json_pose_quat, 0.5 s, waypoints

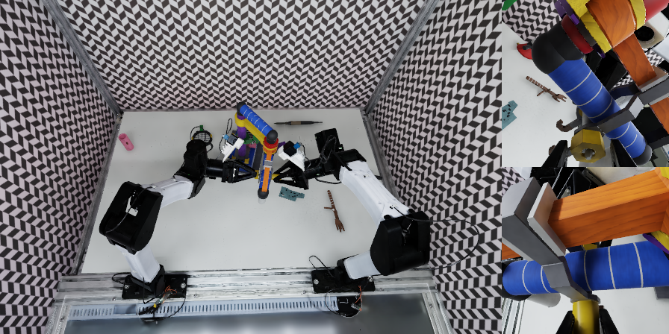R 284 -91 211, 1 89 -45, 95 -14 -26, 20. L 298 -13 213, -17 -99 -2, -61 9 79, 37. Camera -92 19 943, 49 -3 -87, -3 -100 2
{"right": {"position": [0.284, -0.091, 0.211], "rotation": [0.420, -0.688, -0.503, -0.312], "gripper": 0.020}, "left": {"position": [0.298, -0.013, 0.213], "rotation": [0.680, 0.653, -0.287, 0.170], "gripper": 0.037}}

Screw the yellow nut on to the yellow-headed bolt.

{"right": {"position": [0.285, -0.091, 0.211], "rotation": [0.420, -0.686, -0.505, -0.312], "gripper": 0.000}, "left": {"position": [0.298, -0.013, 0.211], "rotation": [0.699, 0.691, -0.176, 0.056]}}
